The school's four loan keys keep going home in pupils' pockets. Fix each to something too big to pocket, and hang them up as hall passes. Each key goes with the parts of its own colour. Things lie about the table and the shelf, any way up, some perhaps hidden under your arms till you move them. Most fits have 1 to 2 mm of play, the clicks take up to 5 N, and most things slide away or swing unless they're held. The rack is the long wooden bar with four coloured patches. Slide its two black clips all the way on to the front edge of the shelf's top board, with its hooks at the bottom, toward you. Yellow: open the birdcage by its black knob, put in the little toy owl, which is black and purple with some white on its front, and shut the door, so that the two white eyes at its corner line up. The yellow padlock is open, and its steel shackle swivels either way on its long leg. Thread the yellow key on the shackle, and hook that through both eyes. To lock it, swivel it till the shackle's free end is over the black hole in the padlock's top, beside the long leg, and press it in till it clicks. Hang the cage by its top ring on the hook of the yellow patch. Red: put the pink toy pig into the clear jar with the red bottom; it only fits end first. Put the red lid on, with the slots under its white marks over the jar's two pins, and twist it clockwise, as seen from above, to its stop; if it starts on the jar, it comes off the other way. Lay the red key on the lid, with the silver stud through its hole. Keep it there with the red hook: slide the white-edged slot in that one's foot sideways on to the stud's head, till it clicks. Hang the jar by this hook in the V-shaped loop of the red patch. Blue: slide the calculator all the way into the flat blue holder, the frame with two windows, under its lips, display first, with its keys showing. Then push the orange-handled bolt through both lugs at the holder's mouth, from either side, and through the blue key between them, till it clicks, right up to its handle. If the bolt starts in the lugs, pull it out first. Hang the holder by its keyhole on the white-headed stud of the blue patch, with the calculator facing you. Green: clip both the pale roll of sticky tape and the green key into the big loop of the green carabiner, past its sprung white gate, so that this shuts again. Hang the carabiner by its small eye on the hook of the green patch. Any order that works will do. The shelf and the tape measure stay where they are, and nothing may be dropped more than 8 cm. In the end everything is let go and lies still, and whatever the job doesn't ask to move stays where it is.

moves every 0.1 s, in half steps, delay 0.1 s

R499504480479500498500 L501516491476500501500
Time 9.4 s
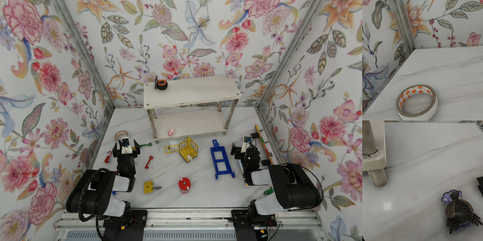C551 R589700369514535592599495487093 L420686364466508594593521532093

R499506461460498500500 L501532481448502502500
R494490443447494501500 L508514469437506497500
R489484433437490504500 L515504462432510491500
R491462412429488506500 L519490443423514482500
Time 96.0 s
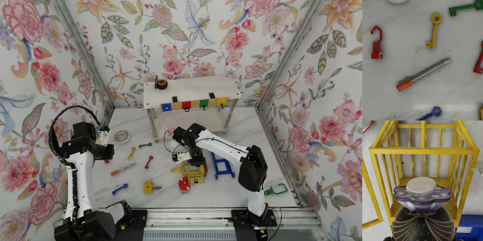C551 R518691336516599502491500600049 L414667336501591540600500500028

R500494500
R500494500
R500494500
R500494500
R500494500
R500496500
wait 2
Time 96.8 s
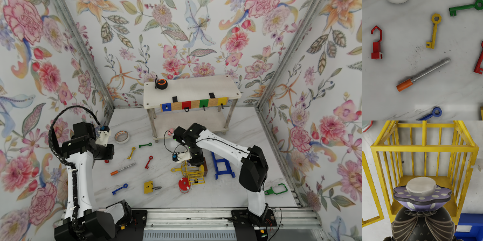C551 R518690336515599502491499600049 L414667336501591540600500500028

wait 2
R497506501
R496512502
R494518506502500501490
R491522506
R489524509504500505490
R485520512506500506490
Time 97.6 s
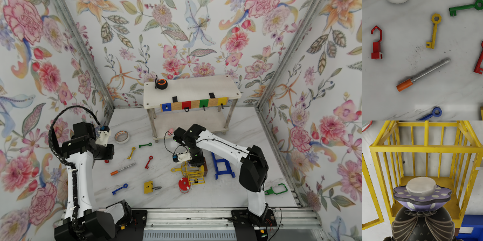C551 R519691335516599502491500600049 L414667336501591540600500500028

R489522509504500505490
R488518507
R491520506
R492520504502500501490
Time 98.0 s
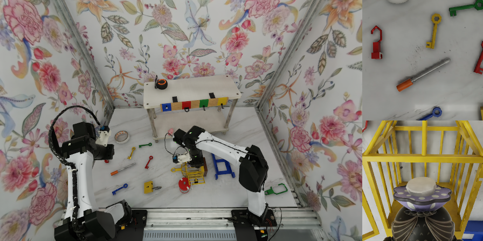C551 R519695336516599502491499600049 L414667336501591540600500500028

R492516504
R492518504
R493522503
R493522503
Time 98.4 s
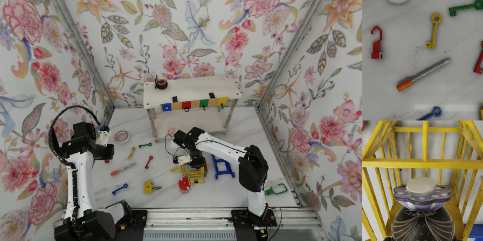C551 R519697335516599502491500600049 L414667336501591540600500500028

R491520503
R489522505
R489520505502500501490
R491520503
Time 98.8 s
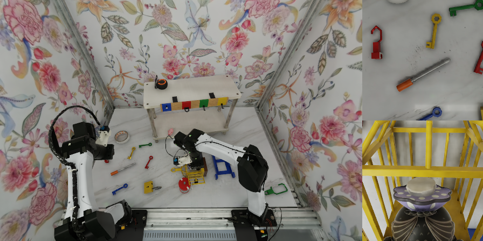C551 R519699335516599501491500600049 L414667336501591540600500500028

R491522503
R492524502
R492520502
R491516503
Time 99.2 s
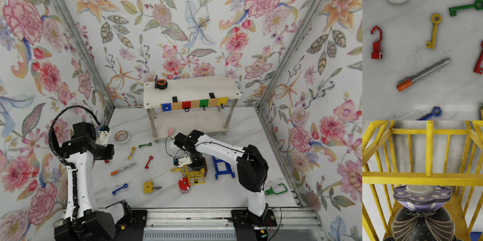C551 R519701335516599502491500600049 L414667336501591540600500500028

R491514503
R491512503
R492512502
R492512502
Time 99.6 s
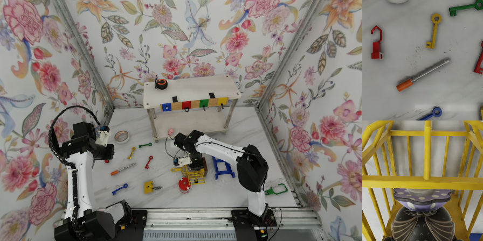C551 R519701335516599502491499600049 L414667336501591540600500500028

R492512502
R494510501
R497510501
R500510500
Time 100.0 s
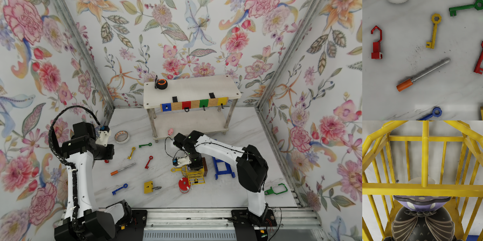C551 R518702335515599503491498600049 L414667336501591540600500500028

R500508500
hold
hold
hold
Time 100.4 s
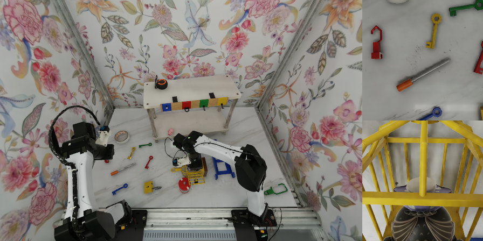C551 R518703336516599502491499600049 L414667336501591540600500500028

hold
R500500500498500499514
R501500498498500499505
hold
hold
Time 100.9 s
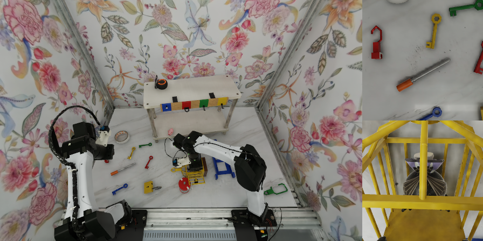C551 R518703336516599502491499600055 L414667336501591540600500500028

R500496500
R500496500
R500496500
R508494496498500496500
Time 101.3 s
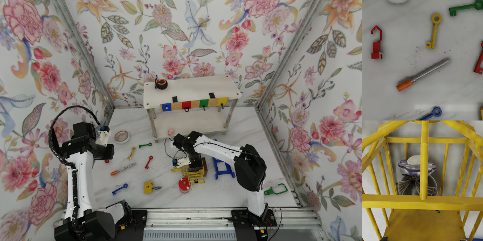C551 R518703335516599502491500600054 L414667336501591540600500500028

R514494490494500494500
R511478491496500495500
R505460496
R500446500502500501500
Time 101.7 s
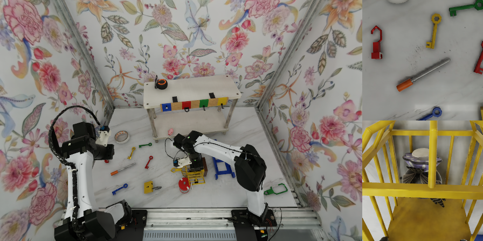C551 R519702335518598501491501600054 L414667336501591540600500500028

R499442502
R501444498502500501500
R500438500
R501456498
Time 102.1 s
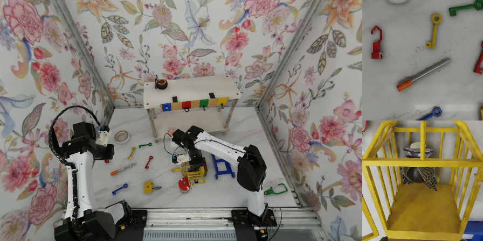C551 R518693336516599502491499600054 L414667336501591540600500500028

R506474494
R510494492
R507498493
R505498496
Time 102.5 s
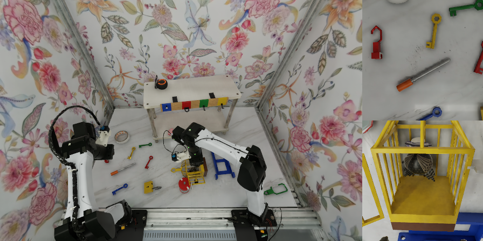C551 R518689336516599502491499600054 L414667336501591540600500500028

hold
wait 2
R500494493497508508500 L503474485498490499500
R501488488494518513500 L503448471498478499500
R500484486490524515500 L504426462498470499500
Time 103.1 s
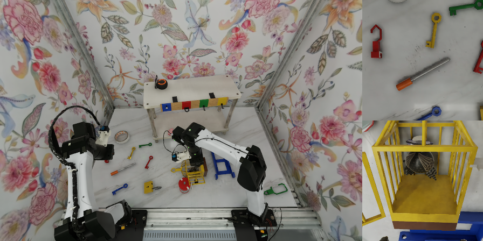C551 R518689335517599501492500600054 L414666335500592540600499501028

R497476483488530521500 L532436456504472501500
R499470483486534524500 L559462451504478501500
R499468483487532523500 L565484452504482501500
R499470480486530522500 L560504456504482498500
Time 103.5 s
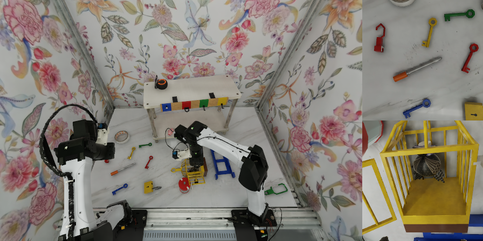C551 R518688334510599495505505600054 L422655330497589545600500508028

R497474479484528521500 L557522461501482498500
R496478481484530521500 L564530465499486497500
R498480484486524517500 L540522476500484500500
R498480484486524517500 L537520481503480499500
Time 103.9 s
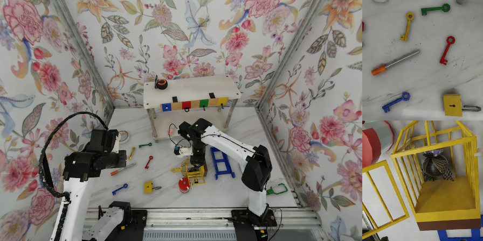C551 R518686333503599487518512598054 L435656324500587549600498505028

R496478485486524517500 L540522479504478501500
R498478484483528518500 L560524475507484500500
R497478486487522516500 L535516483507478500500
R499480487486522517500 L530516487510472499472
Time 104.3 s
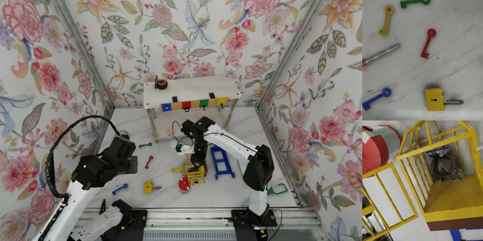C551 R519685332497598481528519594054 L447659320503587550600495502028

R497480486483524518500 L533516486510470499472
R499480487482528519500 L555522479512476501489
R497480491486522517500 L534518489509474501500
R495480489485522516460 L532518492511472502500
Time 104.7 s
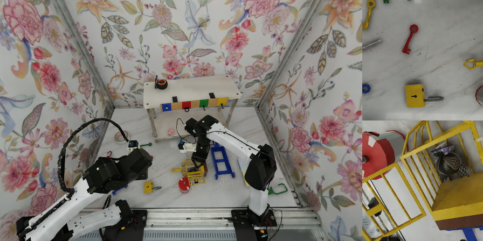C551 R520684331490596475538526589054 L457661315505585552600492504000

R494480491485524516460 L534516492512474501500
R497482491482526517464 L554520483512482503500
R498484492486522514485 L540518490511484505500
R496482492485522516500 L540516490513484506500
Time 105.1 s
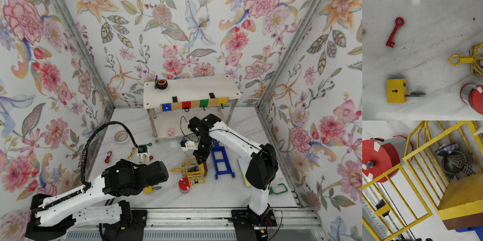C551 R520684331484594470546534582002 L467665312504584554599490508000

R496482492485524516500 L545512487514486504500
R497480493481528518500 L558512481515490503500
R498482496485522516500 L543504490513490502500
R495482497485524516500 L546500492516490501500
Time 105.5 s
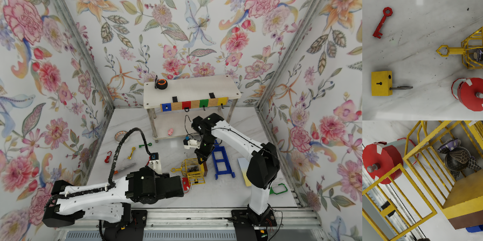C551 R521684331478591465554541573000 L477670307501583555599493509000

R492482494482524517500 L553498489516492501500
R493484496478528519500 L567504482517496504500
R494482498483522518500 L544504491514496504500
R496486499482524517500 L543502493517494504500
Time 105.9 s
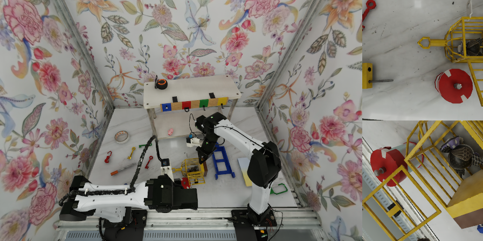C551 R522684332471587461561548563000 L488672303500582557599493509000

R493486500479528517500 L550498490518494502500
R493488500479528517500 L555498489518496505500
R496490507476532518500 L558506485516496508500
R496492509475532519500 L558506488517496507500
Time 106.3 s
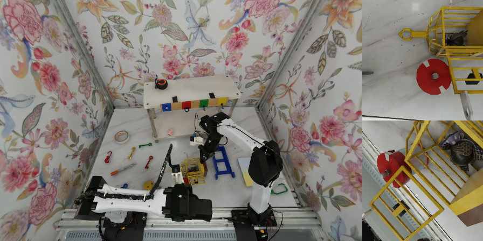C551 R523684332464583457567555550000 L498674299500580560599492510000

R493492510477530521500 L553502489517496507500
R496498514475532519500 L553506489519498508500
R494500516472534520500 L554508488519498508500
R493502514476528518500 L539504495518498509500
